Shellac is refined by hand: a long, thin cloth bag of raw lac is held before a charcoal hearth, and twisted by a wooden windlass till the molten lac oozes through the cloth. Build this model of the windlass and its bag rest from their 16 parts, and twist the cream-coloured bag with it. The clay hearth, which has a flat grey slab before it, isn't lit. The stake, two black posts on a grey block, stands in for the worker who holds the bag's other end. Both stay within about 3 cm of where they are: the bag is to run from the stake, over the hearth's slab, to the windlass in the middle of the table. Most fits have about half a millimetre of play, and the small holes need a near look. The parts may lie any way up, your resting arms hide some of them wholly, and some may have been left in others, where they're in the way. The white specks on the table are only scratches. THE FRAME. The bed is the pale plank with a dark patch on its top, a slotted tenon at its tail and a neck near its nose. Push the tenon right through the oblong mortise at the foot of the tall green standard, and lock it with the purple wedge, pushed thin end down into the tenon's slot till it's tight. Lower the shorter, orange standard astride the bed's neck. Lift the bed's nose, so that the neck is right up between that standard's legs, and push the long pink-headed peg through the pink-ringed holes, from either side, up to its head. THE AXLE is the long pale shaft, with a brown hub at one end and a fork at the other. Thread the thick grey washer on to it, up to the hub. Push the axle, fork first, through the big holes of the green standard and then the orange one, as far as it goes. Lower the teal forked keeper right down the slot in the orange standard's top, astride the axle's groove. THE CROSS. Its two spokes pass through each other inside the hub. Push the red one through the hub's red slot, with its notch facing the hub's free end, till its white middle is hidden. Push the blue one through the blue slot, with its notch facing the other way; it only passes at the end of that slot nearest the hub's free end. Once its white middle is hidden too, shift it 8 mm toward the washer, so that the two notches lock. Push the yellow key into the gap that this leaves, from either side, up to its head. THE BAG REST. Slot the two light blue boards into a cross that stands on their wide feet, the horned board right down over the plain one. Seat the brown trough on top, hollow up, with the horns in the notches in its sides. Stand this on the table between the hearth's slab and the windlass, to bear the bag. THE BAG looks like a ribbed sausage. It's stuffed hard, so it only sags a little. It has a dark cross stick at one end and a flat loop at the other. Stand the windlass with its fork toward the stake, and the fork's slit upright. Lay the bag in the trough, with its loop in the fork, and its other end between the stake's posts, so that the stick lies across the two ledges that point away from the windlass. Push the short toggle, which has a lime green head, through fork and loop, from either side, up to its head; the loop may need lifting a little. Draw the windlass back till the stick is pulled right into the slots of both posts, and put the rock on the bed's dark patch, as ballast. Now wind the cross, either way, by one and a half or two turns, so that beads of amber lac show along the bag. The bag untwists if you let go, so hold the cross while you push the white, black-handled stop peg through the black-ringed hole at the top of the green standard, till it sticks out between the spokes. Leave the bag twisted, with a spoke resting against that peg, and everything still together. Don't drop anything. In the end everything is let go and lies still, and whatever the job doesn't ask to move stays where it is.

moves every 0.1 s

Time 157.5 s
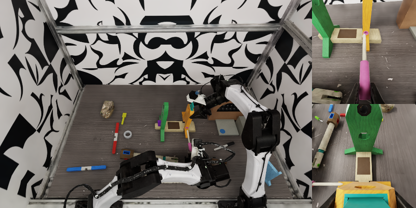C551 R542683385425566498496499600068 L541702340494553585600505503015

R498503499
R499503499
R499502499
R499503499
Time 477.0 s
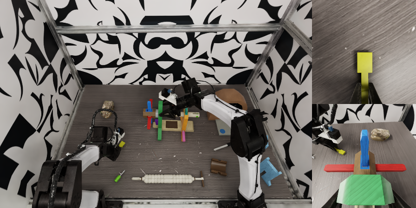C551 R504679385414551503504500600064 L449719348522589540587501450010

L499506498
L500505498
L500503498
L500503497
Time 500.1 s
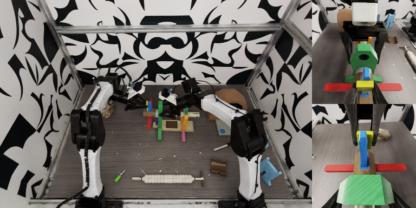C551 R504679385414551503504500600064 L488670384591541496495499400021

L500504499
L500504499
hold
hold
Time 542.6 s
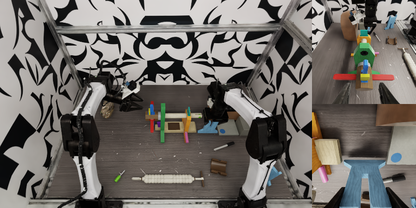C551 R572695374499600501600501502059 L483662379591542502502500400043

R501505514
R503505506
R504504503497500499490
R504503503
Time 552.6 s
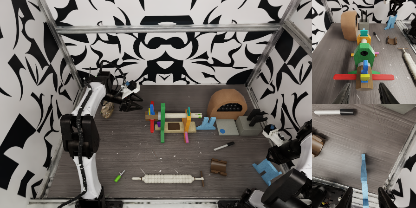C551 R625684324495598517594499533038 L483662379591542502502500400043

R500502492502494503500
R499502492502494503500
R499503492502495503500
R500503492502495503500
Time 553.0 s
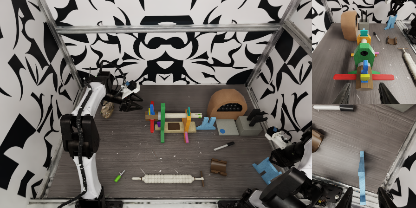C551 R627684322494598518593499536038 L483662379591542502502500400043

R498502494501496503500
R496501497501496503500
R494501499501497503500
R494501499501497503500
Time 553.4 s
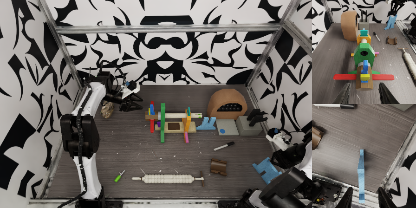C551 R628684321494598518593499537037 L483662379591542502502500400043

R494501499501498503500
R494501499501498503500
R495501499501499503500
R497501499
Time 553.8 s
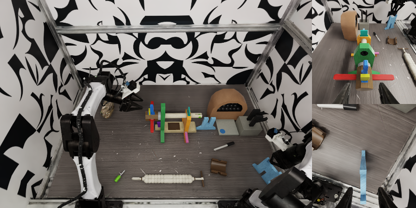C551 R627684321492598519592500539037 L483662379591542502502500400043

R498501499
hold
hold
hold
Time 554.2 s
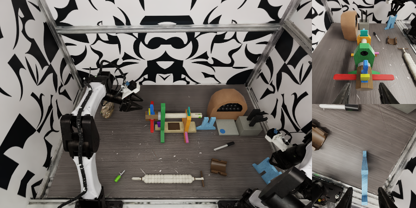C551 R626684321491598519592501539037 L483662379591542502502500400043

hold
R499506502
R498512504500499499500
R498519506
R500519509
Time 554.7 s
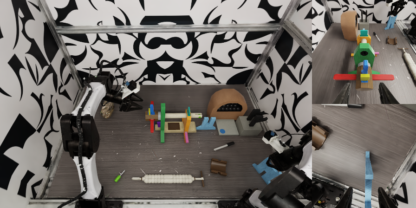C551 R624689321489598518591503540037 L483662379591542502502500400043

R503517510502501497500
R504514510502502496500
R505511509502502496500
R505509508502502497500
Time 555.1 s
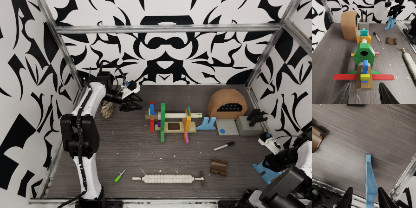C551 R623694322489598518591503540037 L483662379591542502502500400043

R506508508502502497500
R505508507501501497500
R504508507
R503508507
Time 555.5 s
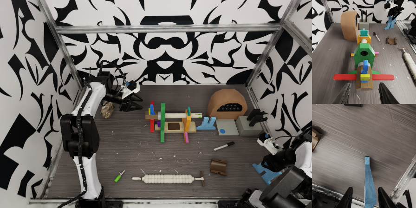C551 R624696323490598519591501541037 L483662379591542502502500400043

R504506505
R504504504
R504503504
R504502503
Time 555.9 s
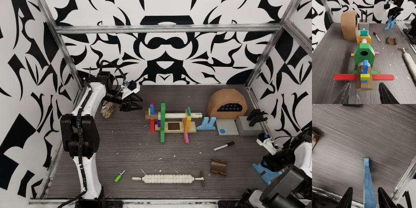C551 R624697323491598520591500541037 L483662379591542502502500400043

R503502503
R503502502
R503502502
R503502501
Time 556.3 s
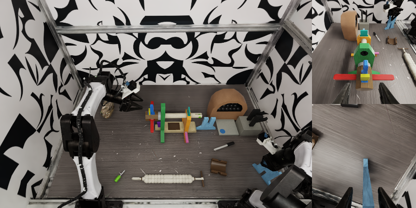C551 R624697324491598520592500540037 L483662379591542502502500400043

R502501500
hold
hold
R500500500500500500462
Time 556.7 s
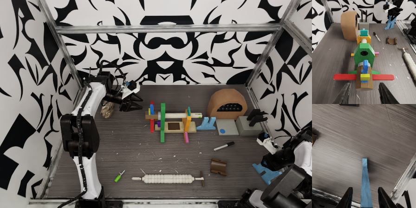C551 R624697324492598519592500539026 L483662379591542502502500400043

R500500500501500500462
R500500500501500500485
R500500500501500500489
R500500500501500500489
R500500500501500500489
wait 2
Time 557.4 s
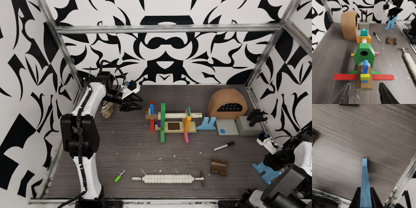C551 R624697324492598519592500539012 L483662379591542502502500400043

hold
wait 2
R499493500
R499485500
R495470507
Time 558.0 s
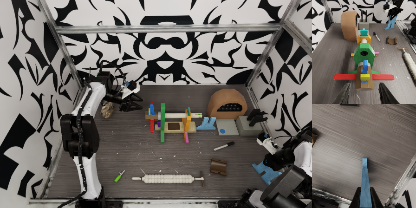C551 R624697324492598519592500539012 L483662379591542502502500400043

R490454513500502500490
R483454523501504500490
R476464526500507501490
R472475524498510502490
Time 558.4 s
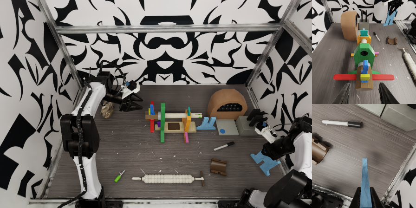C551 R618685332492597522591499541012 L483662379591542502502500400043

R474478525497512501490
R478477529498513500490
R481477531499514499490
R482477531499514499490
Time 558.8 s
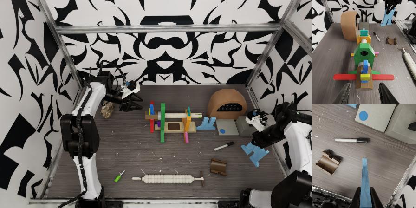C551 R608680341491597520593501536012 L483662379591542502502500400043

R481477532499514499490
R481477532499513499490
R481477532500513499490
R481477532500513498490
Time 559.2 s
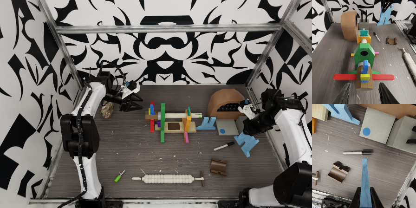C551 R600674351492598520596502529012 L483662379591542502502500400043

R481477531500513498490
R480478532500513498490
R480478532500513498490
R480478531500512498490
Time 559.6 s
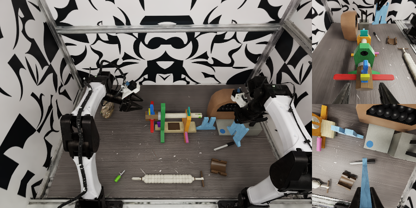C551 R592668361493598520598502522012 L483662379591542502502500400043

R479480532500512498490
R479482532500512498490
R479484531500512498490
R479491532500511498490
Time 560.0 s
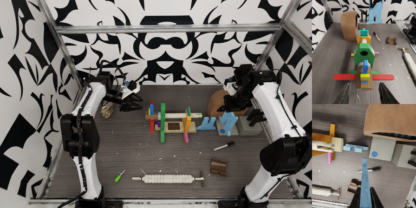C551 R583663372494598521599503515012 L483662379591542502502500400043

R480496530500511498490
R482500528500510498490
R487500522500509497490
R490501519501508497490
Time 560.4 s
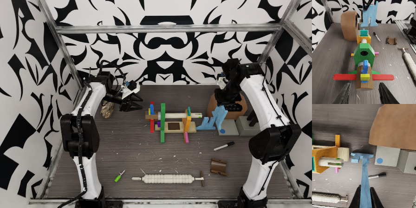C551 R576664380495598519600503509012 L483662379591542502502500400043

R493501516501507497490
R494502514501506498490
R496502514501505498490
R497502512502505497490
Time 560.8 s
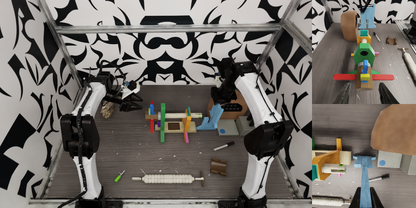C551 R573666383496598518600503505012 L483662379591542502502500400043

R497501512502504497490
R496500512503504497490
R496500513503504498490
R497501512503503498490
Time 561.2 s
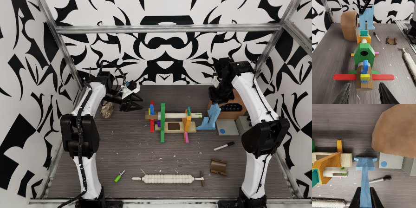C551 R572667385497598518600503503012 L483662379591542502502500400043

R499499511503503497490
R499497510503502497490
R500496510503502497490
R501497507503502498490
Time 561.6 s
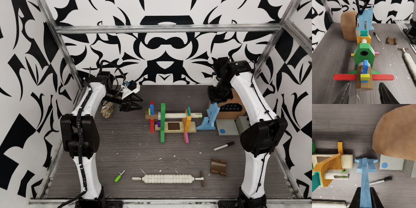C551 R571667386497598519600503502012 L483662379591542502502500400043

R502498506502502497490
R502498505502502497490
R501498505502501498490
R501499504
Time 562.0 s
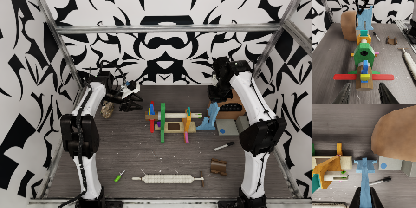C551 R571667387499598520600501501012 L483662379591542502502500400043

R501499503
R500499502
hold
hold
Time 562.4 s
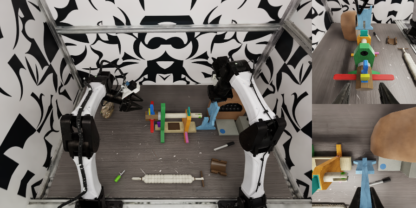C551 R571667387499598520600501501012 L483662379591542502502500400043

hold
R501501501
R503501502500501500490
R503503502
R503504503
R503505503
R503507503501501500490
R503507502
R504506501
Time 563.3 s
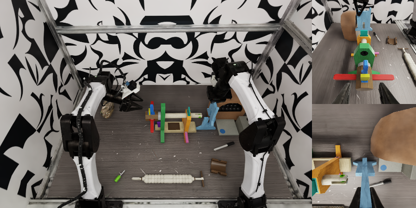C551 R571669388499598520600500501012 L483662379591542502502500400043

R503499501
R503498500
R504498499
R504498498
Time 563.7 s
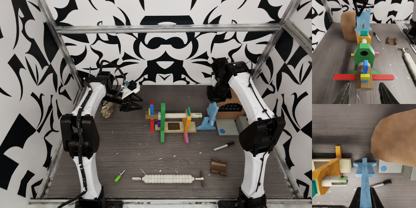C551 R571669389499598521600500501012 L483662379591542502502500400043

R504498498
R503497498
R501494499
R500493499
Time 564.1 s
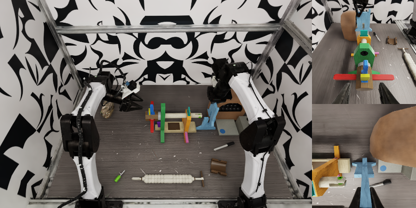C551 R572670388500598520600500500012 L483662379591542502502500400043

R500494499
R500496499
hold
hold
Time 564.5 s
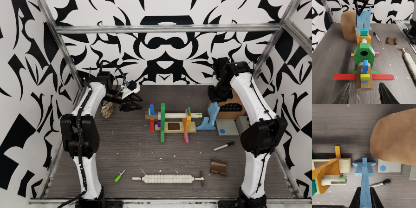C551 R572668388499598522600501500012 L483662379591542502502500400043

R500502500
R500502500
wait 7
R500502500
R500503500
R500503500
R499503500499499500490
R499502500
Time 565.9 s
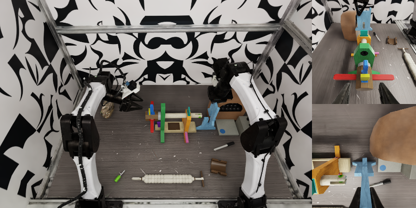C551 R572669388500598521600500500012 L483662379591542502502500400043

R499502501
R499503501
R499504501
R499504501
R499504501
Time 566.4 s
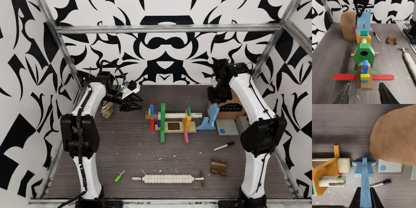C551 R572671388500598520600500500012 L483662379591542502502500400043

R499502501
R499503501
R499503501
R499504500
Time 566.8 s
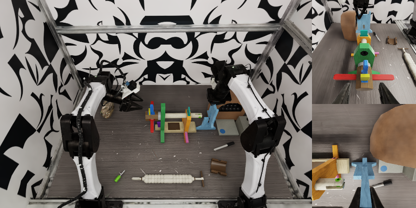C551 R572674388500598519600500500012 L483662379591542502502500400043

R499502500
R499501500503499500490
R499501501
hold
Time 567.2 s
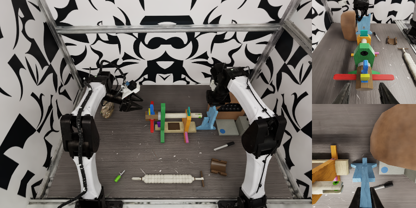C551 R572676388500598519600500500012 L483662379591542502502500400043

R499497500
R499495500
R499494500
R499493500
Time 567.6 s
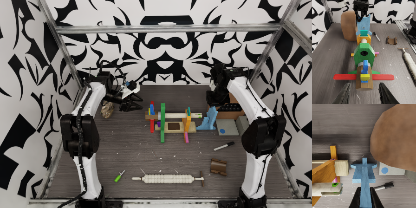C551 R572677388500598519600500500012 L483662379591542502502500400043

R499493499
R499493499
R499494500
R500497500
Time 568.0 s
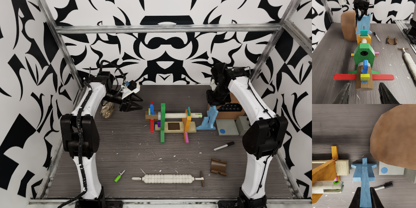C551 R572675388500598521600500500012 L483662379591542502502500400043

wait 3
R499502500
R499504500
R500507501
R500508500
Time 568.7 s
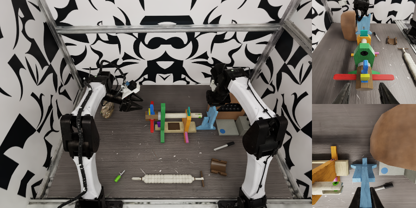C551 R572677388500598521600500500012 L483662379591542502502500400043

R499508500500499501490
R497508501
R497507501
R497507501
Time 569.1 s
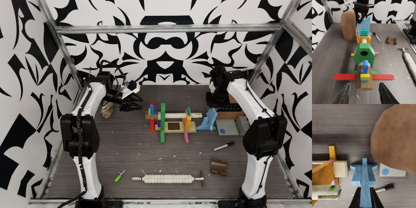C551 R572680388500598520600500501012 L483662379591542502502500400043

R498506501
R498506501
R498506501
R498506500
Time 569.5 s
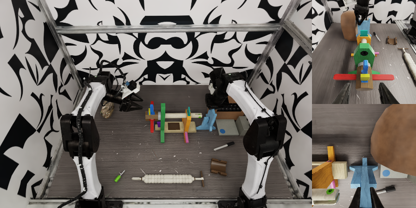C551 R572682388500598520600500501012 L483662379591542502502500400043

R498503500
hold
R498499501
R498499500
